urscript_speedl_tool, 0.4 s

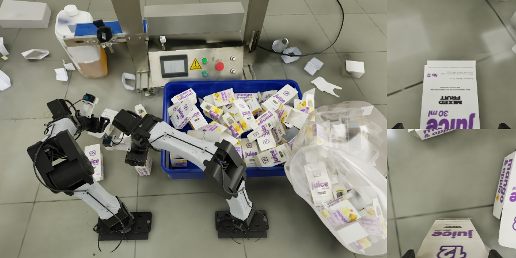R -204 732 297, -38 93 0, 6 3 100, 64. L -398 789 495, 23 71 66, 95 -1 -32, 79. Camera 875, 2 87 49, 100 -2 0

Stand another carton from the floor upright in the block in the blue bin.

speedl(in_tool([0.038, 0.003, -0.150, -0.14, 0.12, 0.34]), a=5) # right
rq_move(90) # right
speedl(in_tool([0.000, 0.000, 0.000, 0.00, 0.00, 0.00]), a=5) # left
rq_move(40) # left
